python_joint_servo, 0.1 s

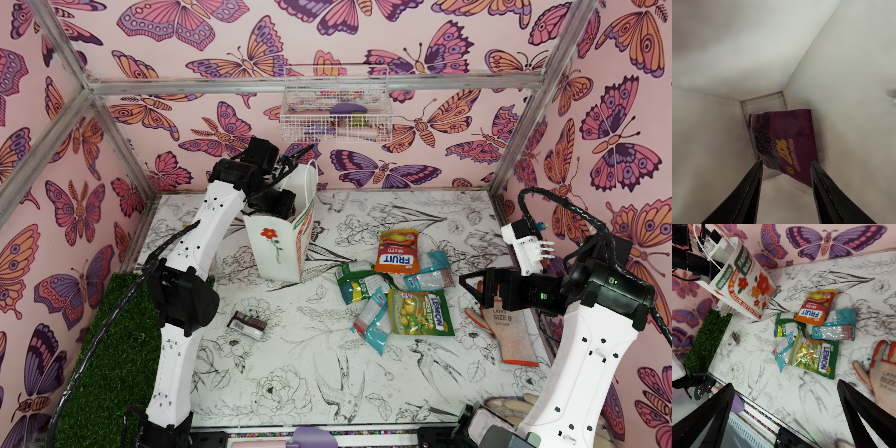R joints -34 66 83 -90 -49 -35, 223 -303 315, 59 52 -62, 30 -85 -42, 94. L joints -21 135 145 -73 7 1, 505 94 195, 38 -29 -88, -42 -90 11, 45. Camera -112 -30 898, 63 -1 -78, -2 -100 0
right.servo_j([-0.588, 1.151, 1.452, -1.565, -0.856, -0.603])
right.gripper.move(0.094)
left.servo_j([-0.369, 2.353, 2.533, -1.267, 0.128, 0.021])
left.gripper.move(0.045)

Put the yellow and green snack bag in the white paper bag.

left.servo_j([-0.387, 2.252, 2.520, -1.250, 0.077, -0.012])
